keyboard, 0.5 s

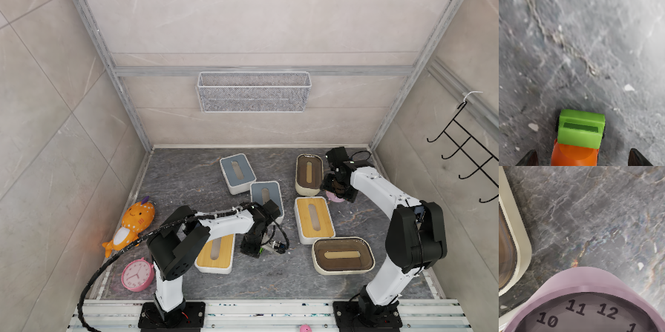R 338 760 511, 21 92 32, 87 -3 -49, 79. L 20 857 334, 7 100 4, -34 6 -94, 62. Camera 881, 0 76 65, 100 0 0

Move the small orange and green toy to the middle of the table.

R> a39 s47 q6 x4 L> a10 r51 w2 q5
